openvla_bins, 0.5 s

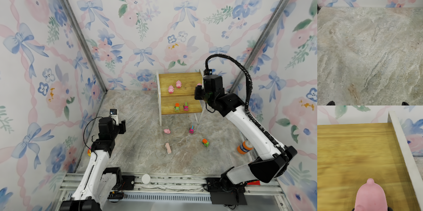R 230 -92 725, -1 -38 92, 100 -1 1, 28. L -242 98 809, 2 -36 93, 100 1 -2, 62. Camera 869, -1 -63 -78

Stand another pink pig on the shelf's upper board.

128 129 133 128 128 128 65 128 128 128 128 128 128 175
